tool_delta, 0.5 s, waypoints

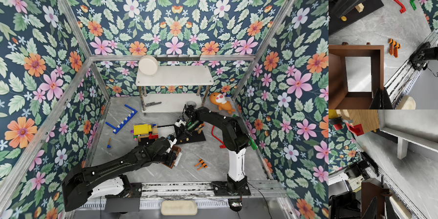R 89 786 397, -72 53 -45, 60 80 -3, 12. L 59 751 261, 66 72 19, 69 -50 -52, 4. Camera 908, 0 78 63, 100 0 0

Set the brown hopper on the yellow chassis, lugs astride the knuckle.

R502501512502498499499 L500500500500500500496
